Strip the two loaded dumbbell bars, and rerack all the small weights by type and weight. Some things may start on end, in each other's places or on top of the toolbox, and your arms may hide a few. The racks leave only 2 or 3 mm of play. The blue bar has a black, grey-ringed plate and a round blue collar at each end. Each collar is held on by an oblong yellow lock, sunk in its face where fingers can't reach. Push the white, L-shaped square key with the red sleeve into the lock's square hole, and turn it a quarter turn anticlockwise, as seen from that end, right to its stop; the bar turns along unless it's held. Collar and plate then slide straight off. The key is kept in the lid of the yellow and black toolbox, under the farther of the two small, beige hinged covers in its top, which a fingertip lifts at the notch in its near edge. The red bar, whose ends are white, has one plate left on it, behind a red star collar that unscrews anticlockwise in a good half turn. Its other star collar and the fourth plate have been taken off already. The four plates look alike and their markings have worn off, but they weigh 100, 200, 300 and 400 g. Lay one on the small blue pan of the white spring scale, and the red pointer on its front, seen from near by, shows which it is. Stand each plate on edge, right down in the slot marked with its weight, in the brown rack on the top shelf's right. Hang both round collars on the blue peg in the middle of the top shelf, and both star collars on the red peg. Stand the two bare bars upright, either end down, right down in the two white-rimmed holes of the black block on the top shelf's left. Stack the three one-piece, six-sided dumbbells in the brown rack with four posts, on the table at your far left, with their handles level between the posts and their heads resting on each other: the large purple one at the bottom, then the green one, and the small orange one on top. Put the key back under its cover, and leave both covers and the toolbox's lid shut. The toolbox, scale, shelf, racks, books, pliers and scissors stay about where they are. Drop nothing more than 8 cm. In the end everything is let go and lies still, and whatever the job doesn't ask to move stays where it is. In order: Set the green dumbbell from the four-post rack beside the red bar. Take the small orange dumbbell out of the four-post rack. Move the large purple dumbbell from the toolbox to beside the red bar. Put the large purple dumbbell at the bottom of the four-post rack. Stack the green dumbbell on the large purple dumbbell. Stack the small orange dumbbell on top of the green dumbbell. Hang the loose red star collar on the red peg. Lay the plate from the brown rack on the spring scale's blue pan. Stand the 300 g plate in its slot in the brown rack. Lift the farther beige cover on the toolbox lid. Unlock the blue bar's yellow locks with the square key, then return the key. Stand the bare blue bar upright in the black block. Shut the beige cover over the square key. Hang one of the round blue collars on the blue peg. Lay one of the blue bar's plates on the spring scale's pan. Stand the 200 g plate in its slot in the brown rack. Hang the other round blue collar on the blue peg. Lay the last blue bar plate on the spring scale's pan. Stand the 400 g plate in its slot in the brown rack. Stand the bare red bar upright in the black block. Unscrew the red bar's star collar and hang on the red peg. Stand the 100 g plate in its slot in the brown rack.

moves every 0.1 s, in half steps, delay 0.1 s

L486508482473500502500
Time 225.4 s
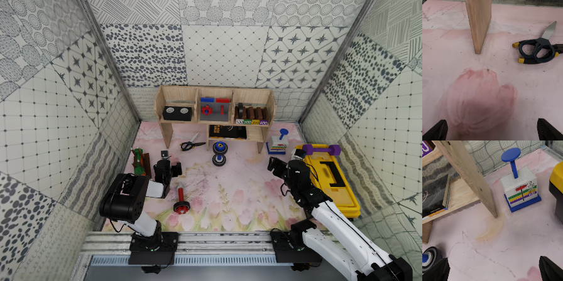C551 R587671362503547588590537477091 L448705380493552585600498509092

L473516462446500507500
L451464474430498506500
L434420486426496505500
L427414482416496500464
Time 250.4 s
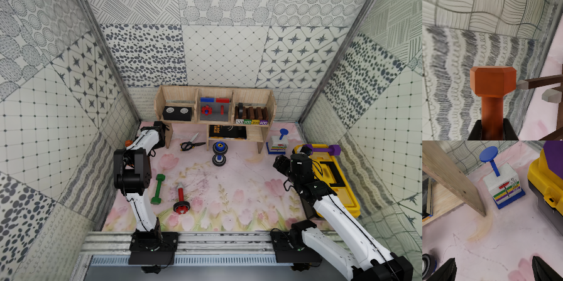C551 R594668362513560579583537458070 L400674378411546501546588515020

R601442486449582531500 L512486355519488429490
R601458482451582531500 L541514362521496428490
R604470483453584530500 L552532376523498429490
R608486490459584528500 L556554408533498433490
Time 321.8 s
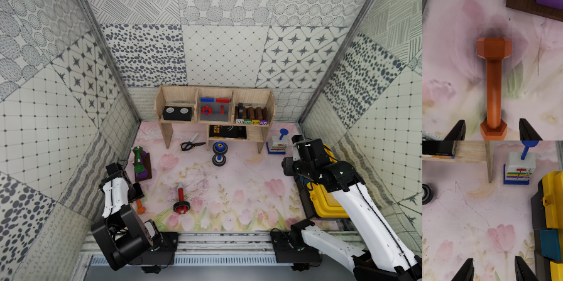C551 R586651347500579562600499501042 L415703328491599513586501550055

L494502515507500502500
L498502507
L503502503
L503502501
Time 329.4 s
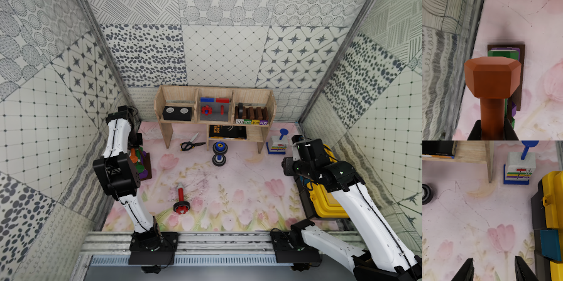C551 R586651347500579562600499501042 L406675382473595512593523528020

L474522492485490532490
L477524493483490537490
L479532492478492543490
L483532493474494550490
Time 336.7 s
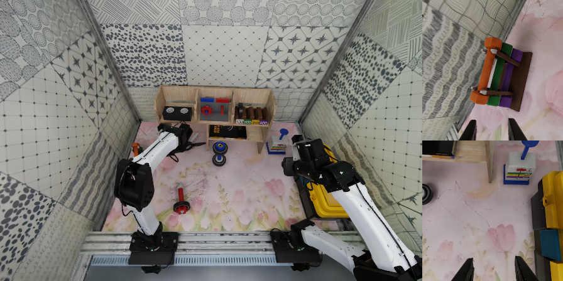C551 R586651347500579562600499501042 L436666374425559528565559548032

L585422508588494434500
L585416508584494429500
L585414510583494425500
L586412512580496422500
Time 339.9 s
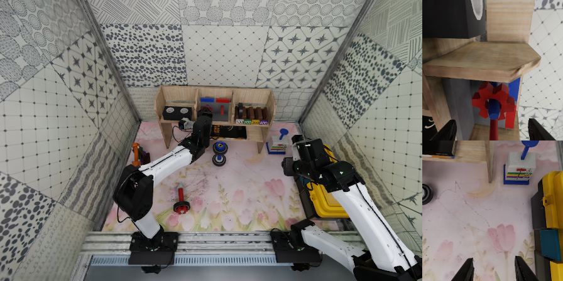C551 R586651347500579562600499501042 L499639408504515599501401515073

L499504498
L500506500
L500506500
L500504500
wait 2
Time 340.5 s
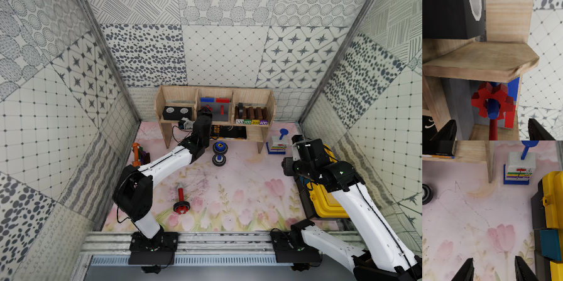C551 R586651347500579562600499501042 L499639407504516599501401516073

hold
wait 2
L502500512501502504500
L504502524503502510500
L504502524502502508500
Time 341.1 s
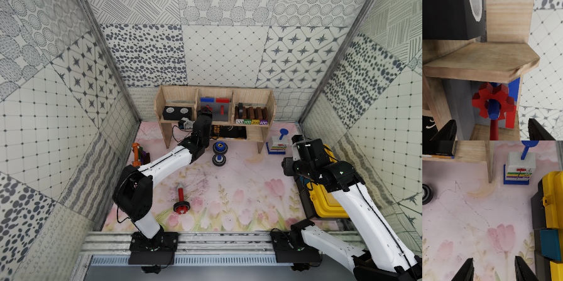C551 R586651347500579562600499501042 L498638408504515599503401515073

L509512529502502506500
L512522532
L513524534
L511522532499502504500
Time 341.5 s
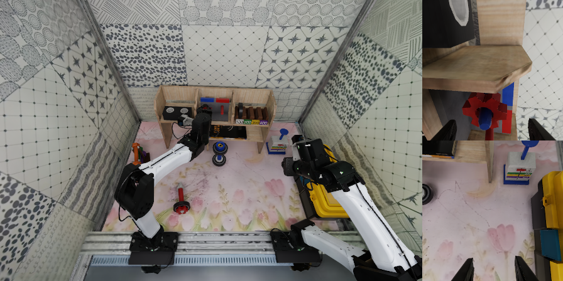C551 R586651347500579562600499501042 L498637411504514599505401514073

L511516528
L511516528
L511518528
L510520524
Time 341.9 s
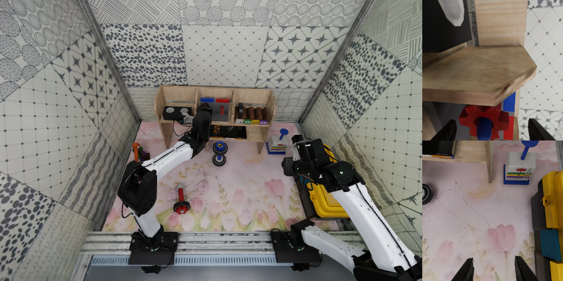C551 R586651347500579562600499501042 L498637414504514599506401514073

L511520520
L511520513
L510518511500500500460
L508520512498500501460
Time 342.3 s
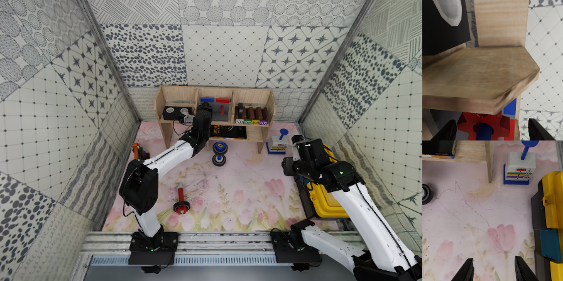C551 R586651347500579562600499501042 L498637415504514599506401514055

L510520511498500501460
L508520510498500501465
L506522506496500501468
L506520504496502501468
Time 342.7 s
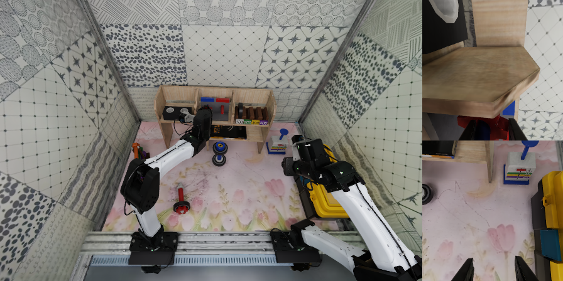C551 R586651347500579562600499501042 L499637416504513599505401512033

L505520503494502502468
L504520501
L504520501494502502490
L504520501494502502490
L504520501494502502490
L502520499494502502540
L502520499495502504540
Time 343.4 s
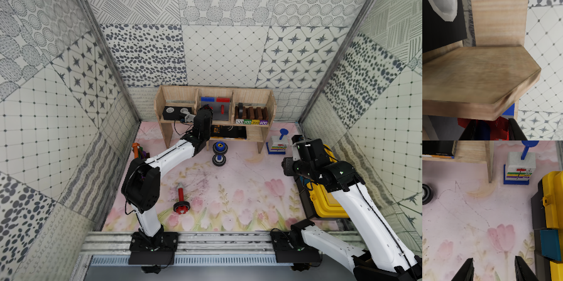C551 R586651347500579562600499501042 L499637417504512599505401512035

L502516499494500502535
L494490496
L492482494
L492482494
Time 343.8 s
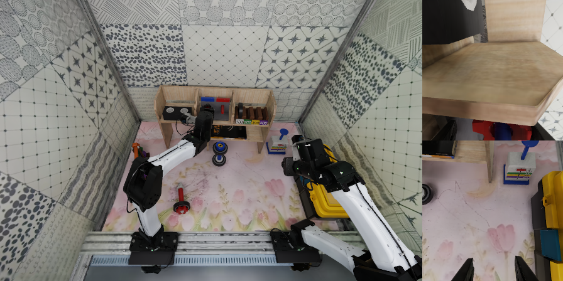C551 R586651347500579562600499501042 L500642417505516598507402516073

L492482494
L494482494
L494482494
L495484497
L497484503
L498484507
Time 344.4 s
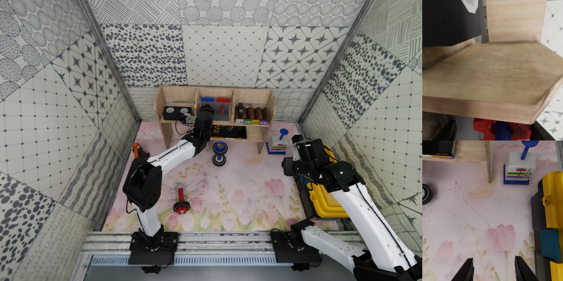C551 R586651347500579562600499501042 L500642417505517598507402517073

L497484511506500498500
L497484509506500498500
L499484509506500498500
L499484509506500498500
L501486508
L501484508506500498500
L501484508506500498500
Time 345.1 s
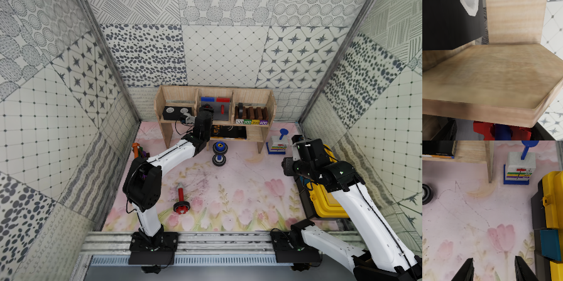C551 R586651347500579562600499501042 L499642417505517598507402517073

L502484508506500498500
L504488507
L504496505
L503502503
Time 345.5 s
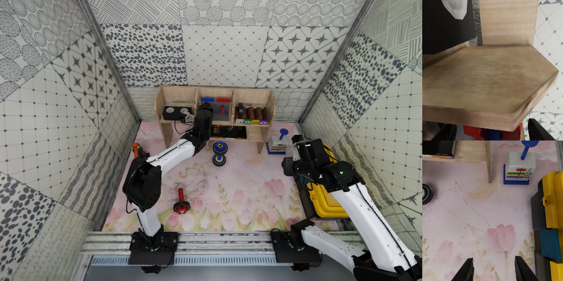C551 R586651347500579562600499501042 L499640418505515599506401514073

L503508503
L503508503
L503506501
hold
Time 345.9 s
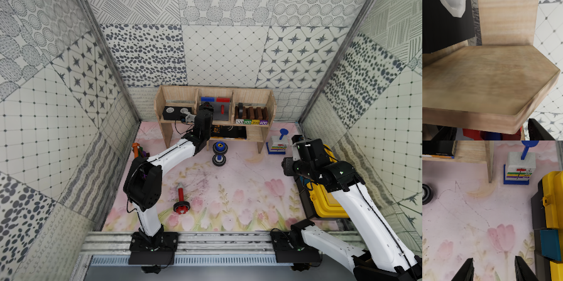C551 R586651347500579562600499501042 L500640418505515599506401514073

hold
hold
L500500500500500500460
L499500498500500500460
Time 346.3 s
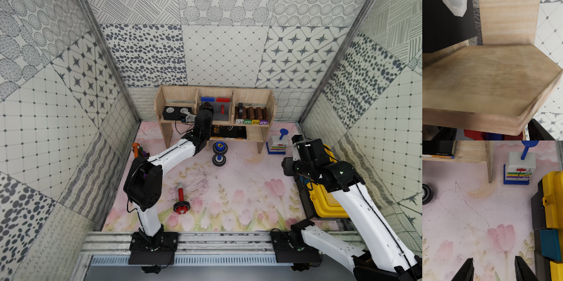C551 R586651347500579562600499501042 L500640418505515599506401514064

L499494485500500500460
L498490473500500500460
L496490463500500500460
L491488454
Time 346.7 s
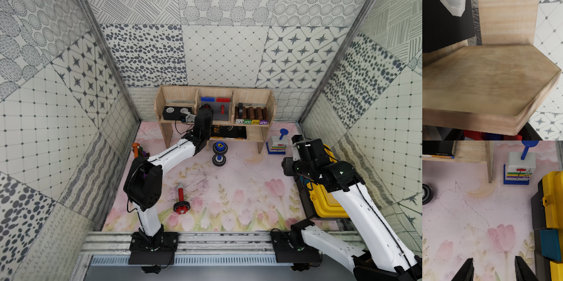C551 R586651347500579562600499501042 L500640418505514599506401514055

L490486442
L488486437500496500490
L488486432500494506490
L492488431499492511490
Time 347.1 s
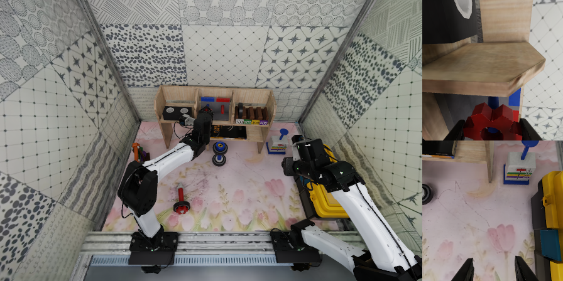C551 R586651347500579562600499501042 L499639411505514599507401514055

L521492447500492521490
L546496462501492529490
L537500478501492523490
L540498487500494519490
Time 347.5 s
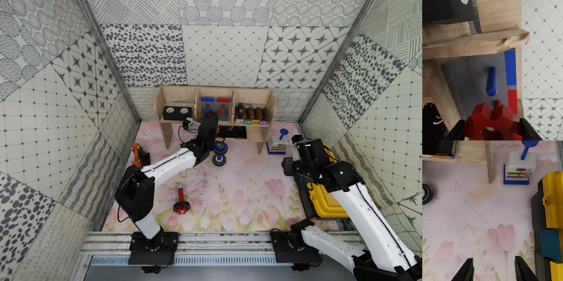C551 R586651347500579562600499501042 L505638404503514599515402513055

L536500488501496516490
L540494487501496515490
L541496484502500512490
L534498493501498510490
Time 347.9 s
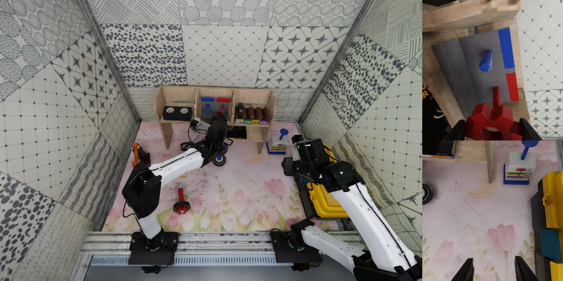C551 R586651347500579562600499501042 L513638402502514599523403513055

L521502501499496511490
L517500507501496508490
L514500504501496508490
L506500504500496506490
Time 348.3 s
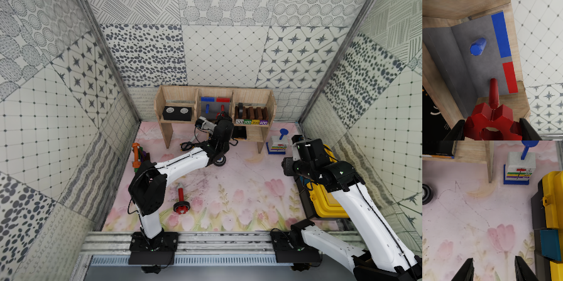C551 R586651347500579562600499501042 L517638403502513599526404512055

L500500506
L495500510
L494502513
L497502509
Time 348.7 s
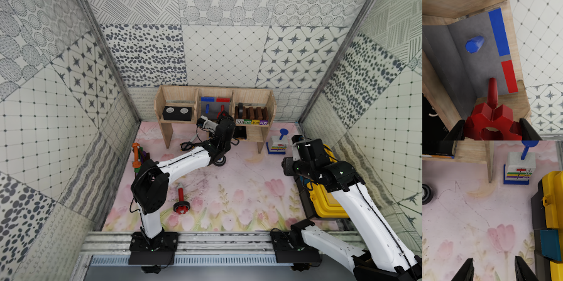C551 R586651347500579562600499501042 L518638404501513599528405512055

L494502506
L495502504
L494500502
L496500501
L496500501
hold
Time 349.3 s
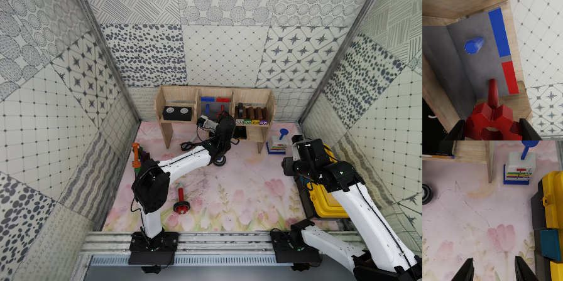C551 R586651347500579562600499501042 L518638405501513599528405512055

hold
hold
hold
hold
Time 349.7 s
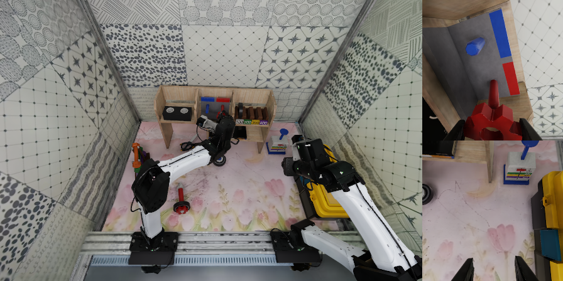C551 R586651347500579562600499501042 L517638405500513599529405513055

L500498506493494498490
L500500513484490497490
L499502515479486494490
L494518506482488497490
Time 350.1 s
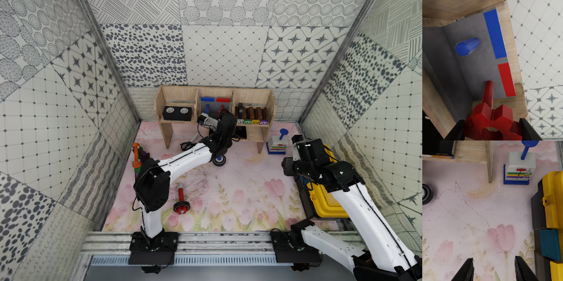C551 R586651347500579562600499501042 L518635407499516599527405515055

L489532499485490501490
L491538497489492504490
L493528498492494502490
L494518500496496499490
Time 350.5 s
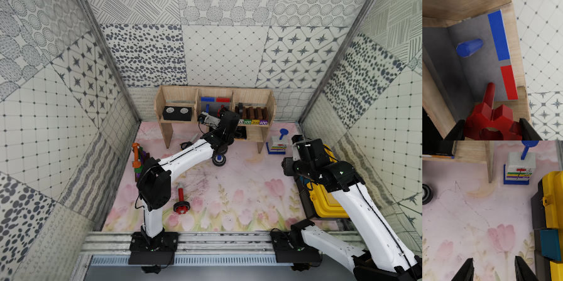C551 R586651347500579562600499501042 L518636407496521598527406521055

L496512499
L496508499
L496508499
L498508501
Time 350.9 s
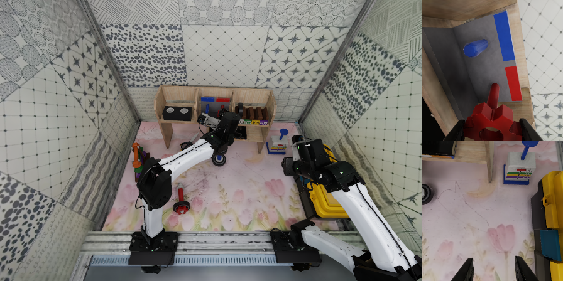C551 R586651347500579562600499501042 L518637407495522597525406523055

L498508501
L500508500
L500508500
L500508500
L500506500
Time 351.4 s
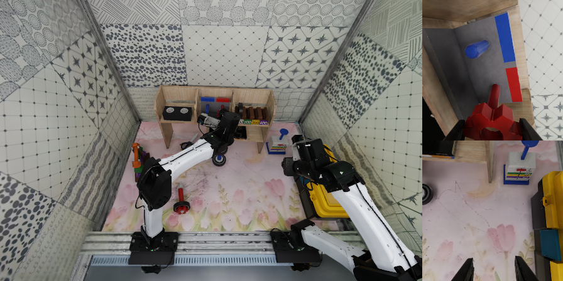C551 R586651347500579562600499501042 L517637407495522597525406523055

hold
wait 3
L503500503
L502500506
L504500511
